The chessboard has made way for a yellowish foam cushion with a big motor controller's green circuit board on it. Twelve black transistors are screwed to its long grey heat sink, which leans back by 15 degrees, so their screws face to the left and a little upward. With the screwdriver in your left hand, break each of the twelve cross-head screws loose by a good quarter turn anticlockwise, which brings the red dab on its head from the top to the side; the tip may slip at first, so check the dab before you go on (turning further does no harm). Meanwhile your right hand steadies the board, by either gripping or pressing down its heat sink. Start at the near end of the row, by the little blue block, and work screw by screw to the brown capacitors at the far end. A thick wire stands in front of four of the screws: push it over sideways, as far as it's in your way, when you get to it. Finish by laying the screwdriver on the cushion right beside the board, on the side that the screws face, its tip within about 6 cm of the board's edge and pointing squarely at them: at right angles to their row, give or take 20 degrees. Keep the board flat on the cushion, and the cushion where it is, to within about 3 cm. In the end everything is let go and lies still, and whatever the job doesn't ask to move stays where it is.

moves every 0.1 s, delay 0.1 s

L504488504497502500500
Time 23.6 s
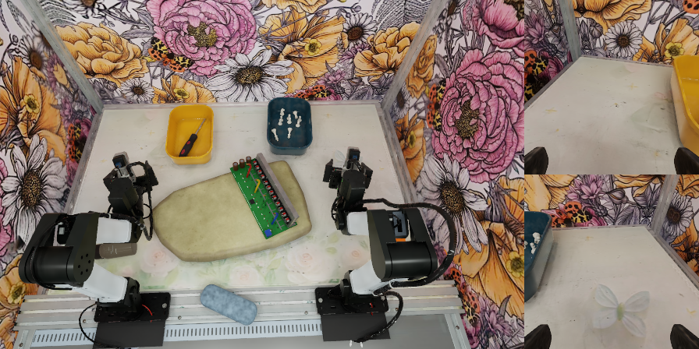C561 R571706377519529594598494482093 L401705369470523593595501530093

L509476508493503501500
L517457518488506502492
L524445525485509503492
L529462525477512504490
L530489519469513505494
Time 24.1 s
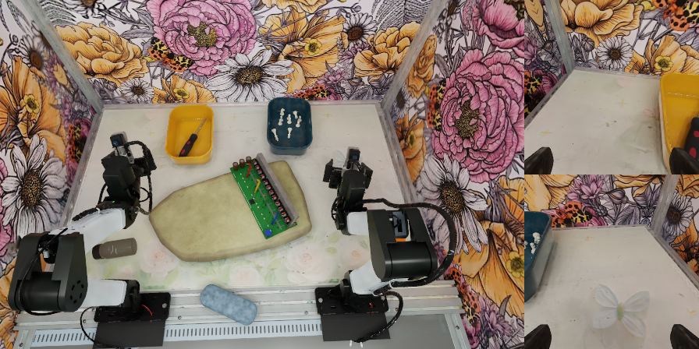C561 R571706377519529594598494482093 L405688377474527593597503526084

L532512515465514506492
L532522515464514506494
L533525515465515506491
L532520515467515506494
L532518515469515505491
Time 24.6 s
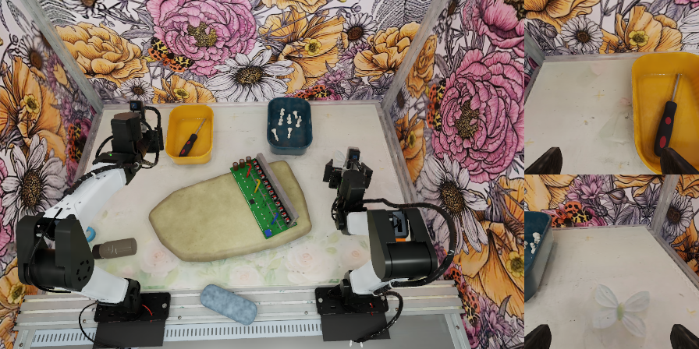C561 R571706377519529594598494482093 L416685389486557581599512508071

L532519514470515505494
L530528511471514505491
L529535508471514505494
L522532501477511504500
L517534498480509503495
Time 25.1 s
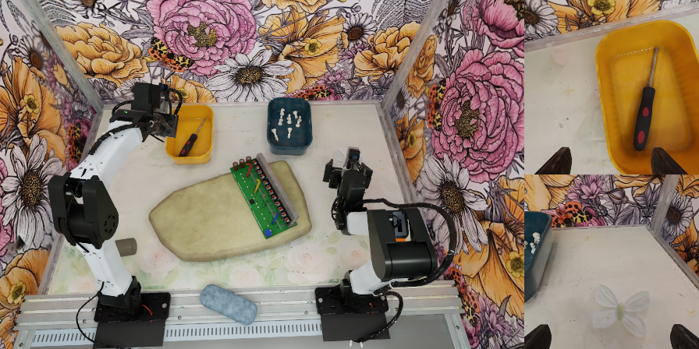C561 R571706377519529594598494482093 L427692401495579561598515488059

L515536496483508503495
L515537502486508502500
L514531502489507502500
L512528501490506501500
L511521501493506501500
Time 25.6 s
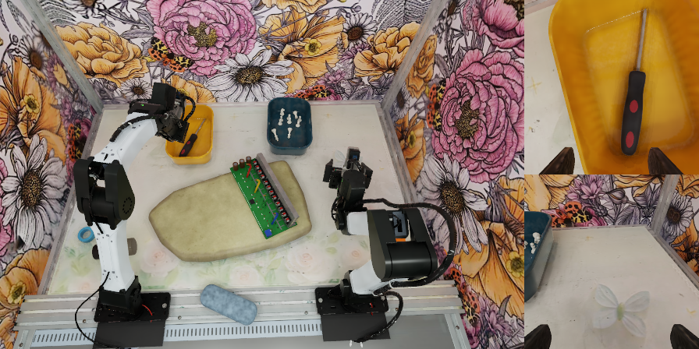C561 R571706377519529594598494482093 L431707402497589546597514478055

L510517502495505501500
L509516501495505501500
L509514501495504501500
L508511501496504500500
L507509499496503500500
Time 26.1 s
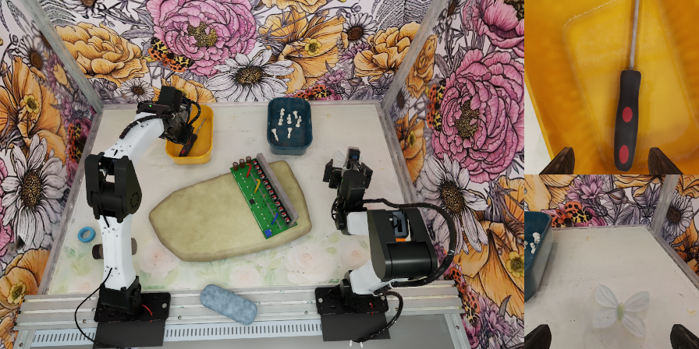C561 R571706377519529594598494482093 L433714404498591541596514474055

L507509499496503500500
L506509499497503500500
L507509499497503501500
L506508498497503501500
L506506499497503500500
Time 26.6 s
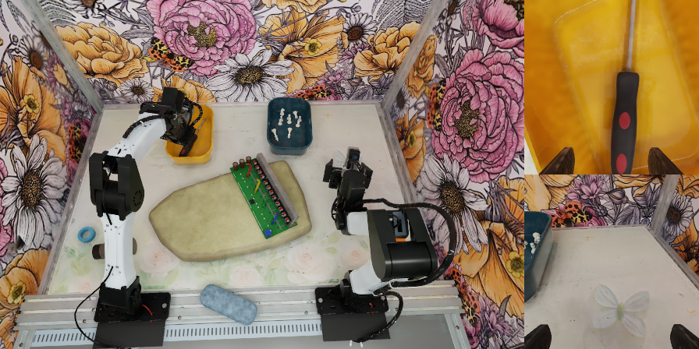C561 R571706377519529594598494482093 L434717405498592539595513473055

L505503499498503500500
L504501499498503500500
L504500498
L504500498
L503501497
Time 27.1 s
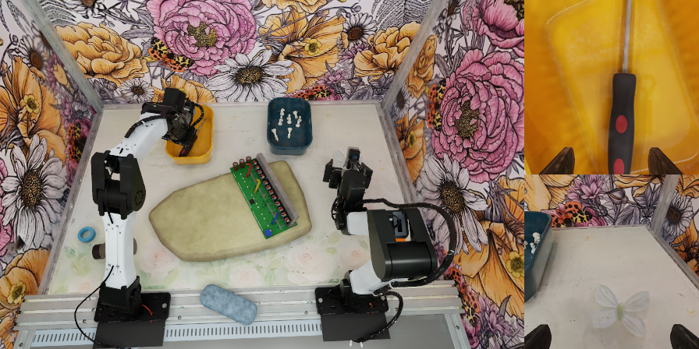C561 R571706377519529594598494482093 L434718405499592538595513472055

L502502497
L502502498
hold
hold
hold
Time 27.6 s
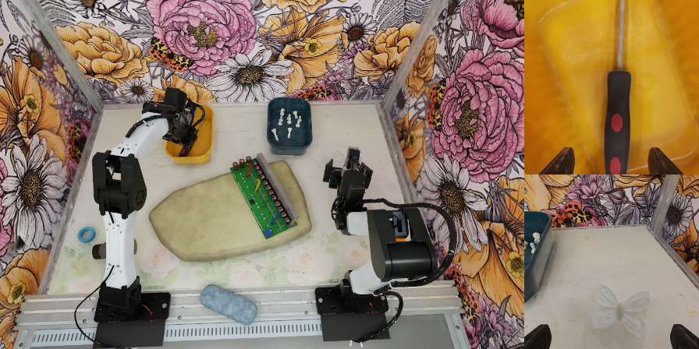C561 R571706377519529594598494482093 L435719404499593536595512470055

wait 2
L503506502501501504490
L506513504501503507490
L506520507501503507491
L502522509502502506500
L497518511503500505500
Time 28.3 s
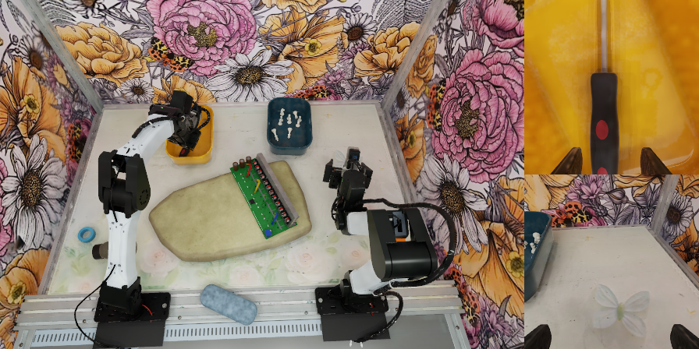C561 R571706377519529594598494482093 L438723404498594534593515466043

L494510512504499504500
L494508511504499503500
L494509510503499503500
L494509509503499502500
L495510509502499502500
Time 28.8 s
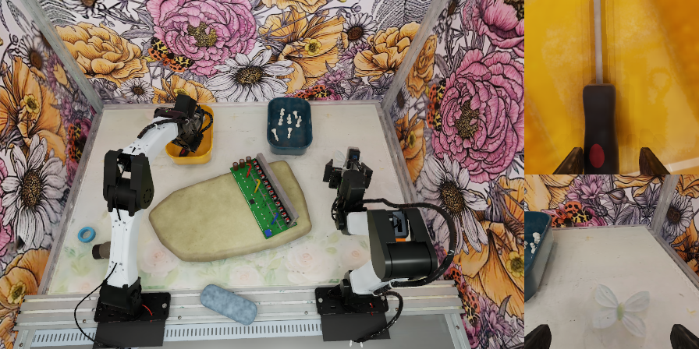C561 R571706377519529594598494482093 L438728406496593536592518465042

L494510509
L494509508
L495505507
L495504506
L495503505
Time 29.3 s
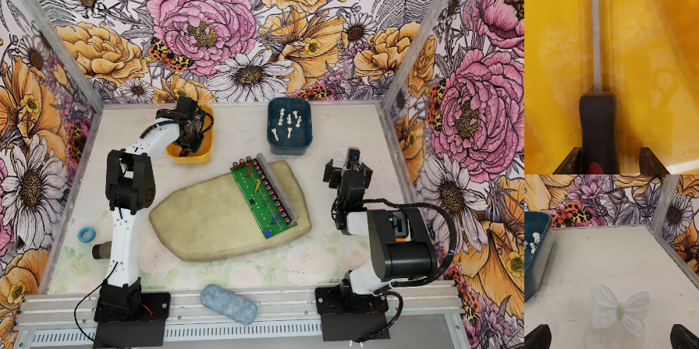C561 R571706377519529594598494482093 L438730407495593536592518465042

L494503505
L494504505
L494503505
L496503504
L496503503
L496504501
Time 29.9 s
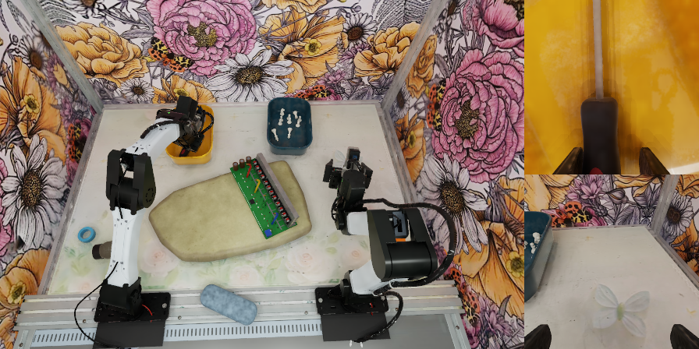C561 R571706377519529594598494482093 L438730408495593537592519465042

L496504500
L496504499
L497504498
L497504498
L497504498
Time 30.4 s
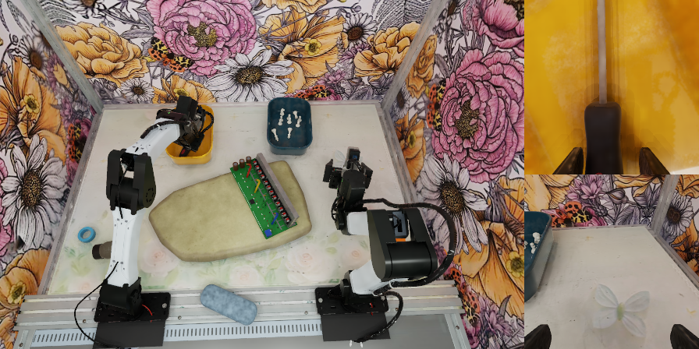C561 R571706377519529594598494482093 L438730409495592538592519466042

L497504498
L497503498
L498503497
L498503498
L498503498
L498503497
L498503497
L498503498
L498503498
L498503498
L498503498
L496502497
L494501497
L494501497499500500460
L495501497499500501460
L497500497499500500475
L499500496499500500475
L499500496499500500475
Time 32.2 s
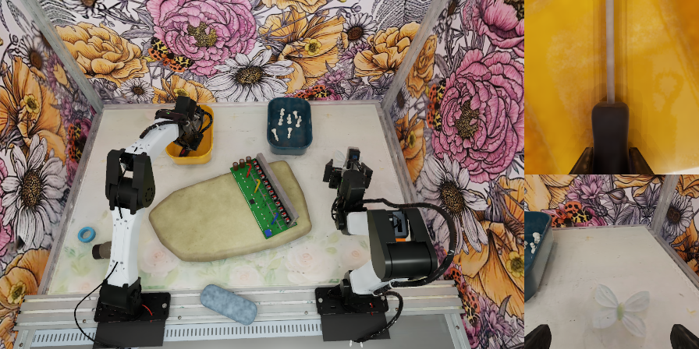C561 R571706377519529594598494482093 L437730409494592538592520466026

R490491501497498502500 L499491496
R481483501495496505500 L499483496
R465467503491493509492 L499468496
R453455506489490513492 L499453496
R446460503484489516491 L503438499
R445474498478489517495 L509426501504502497490
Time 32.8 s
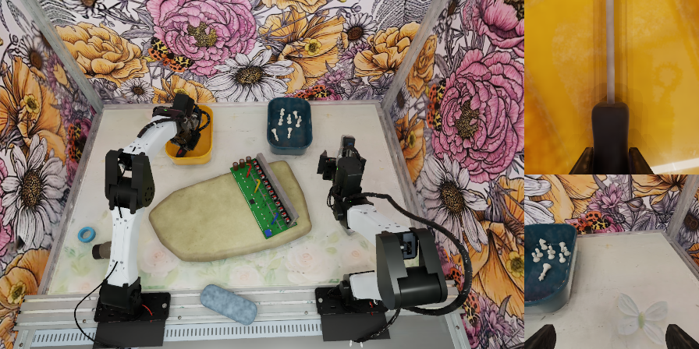C561 R561693379509534594600500491084 L434727408492594534592520467026

R452491493476490515492 L518425498505503494490
R458498490477491513495 L523430493505504492490
R463499490479492512500 L527435488504505491490
R474503492483495509500 L525449489504504491490
R473498494485495509495 L531446489506505489490
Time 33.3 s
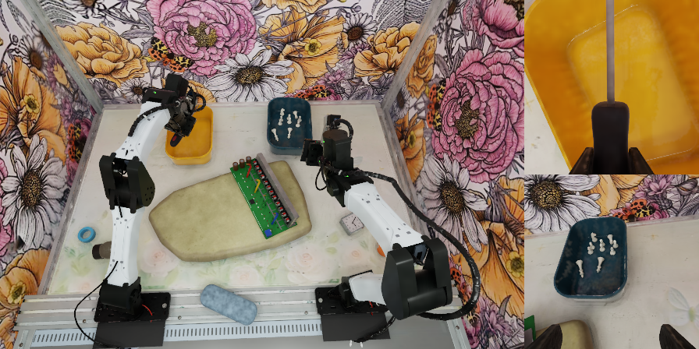C561 R543683380490552585599515503076 L434709408493593536592520467026

R470493495486494509495 L537444487507506487490
R463485498487493510500 L543431486510506484490
R472487498491494508500 L539431491512505485490
R485496496493497506500 L532434494512504488490
R493503494494499503500 L525435496513504489490
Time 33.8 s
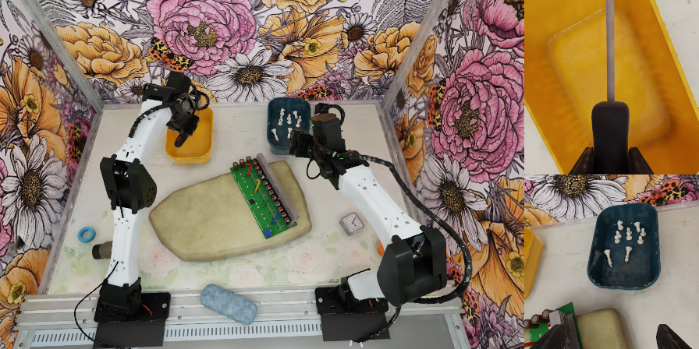C561 R532678379479561577597524508071 L440706405500594533593512465026

R482494497492497506494 L533431492515505485490
R469483500490494509494 L544432485516506481490
R472481501492494508500 L542433488516506482490
R482489497495496506500 L538431498518505484490
R483495494492496505500 L539431502520505483490
